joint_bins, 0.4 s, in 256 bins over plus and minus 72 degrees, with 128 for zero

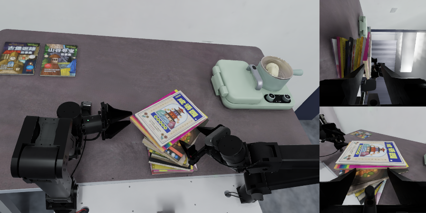R joints 78 42 24 -16 40 23, 157 -88 158, 75 50 -43, 55 -83 0, 87. L joints -6 81 12 68 73 -90, 222 117 168, 20 -98 0, 2 1 100, 45. Camera -251 201 839, 60 -23 -77, -14 -97 18

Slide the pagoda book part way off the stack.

130 130 133 124 131 130 255 141 134 133 125 137 132 129
